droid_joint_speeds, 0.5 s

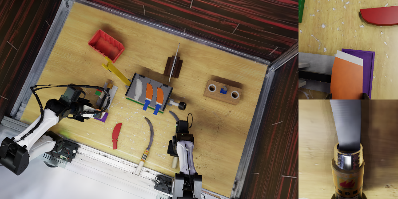R joints 15 85 39 -54 -1 9, 158 -254 20, -18 -2 -98, 12 -99 0, 23. L joints -13 65 35 -41 26 71, 205 185 90, 20 -49 -85, -98 -8 -18, 31. Camera 69 -144 1469, 20 7 -98, 33 -94 0

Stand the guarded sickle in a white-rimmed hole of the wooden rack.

[0.00, -0.13, 0.15, -0.28, 0.00, 0.00, 1.00, 0.00, 0.00, 0.00, 0.00, 0.00, 0.00, 1.00]
